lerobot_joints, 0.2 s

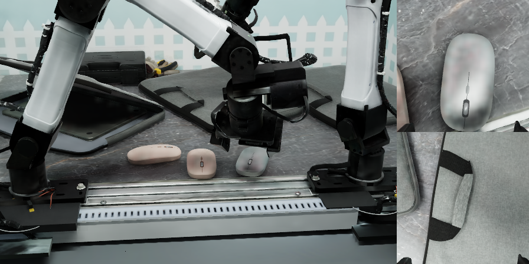R joints 35 94 76 -36 0 -1, 359 -57 171, 49 34 -80, 58 -81 1, 78. L joints -97 114 81 -48 -33 -75, 51 -96 60, 54 -16 -83, -32 -95 -2, 78. Camera -865 74 502, 91 -7 -40, -8 -100 0
{"right_j1.pos": 34.5, "right_j2.pos": 93.9, "right_j3.pos": 76.2, "right_j4.pos": -35.5, "right_j5.pos": -0.3, "right_j6.pos": -1.4, "right_grip.pos": 85, "left_j1.pos": -97.2, "left_j2.pos": 114.4, "left_j3.pos": 80.5, "left_j4.pos": -48.4, "left_j5.pos": -33.5, "left_j6.pos": -74.9, "left_grip.pos": 84}

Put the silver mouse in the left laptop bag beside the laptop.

{"right_j1.pos": 34.5, "right_j2.pos": 93.9, "right_j3.pos": 76.2, "right_j4.pos": -35.5, "right_j5.pos": -0.3, "right_j6.pos": -1.4, "right_grip.pos": 85, "left_j1.pos": -93.5, "left_j2.pos": 115.6, "left_j3.pos": 75.2, "left_j4.pos": -36.1, "left_j5.pos": -32.3, "left_j6.pos": -64.1, "left_grip.pos": 85}
